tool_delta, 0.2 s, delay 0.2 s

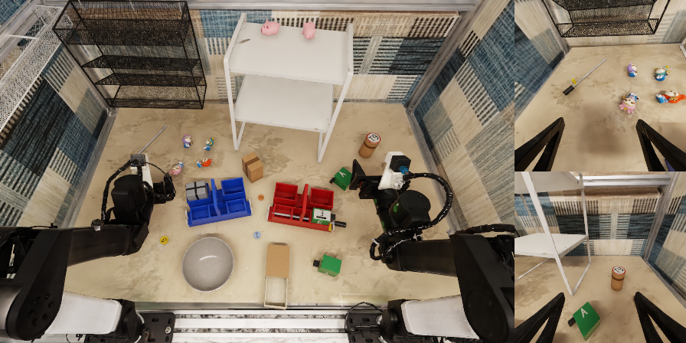R 302 590 377, -2 8 100, 100 3 2, 94. L -319 664 382, -17 45 88, 98 11 14, 94. Camera 744, -1 86 52, 100 1 0

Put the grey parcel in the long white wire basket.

L495525481470494515500
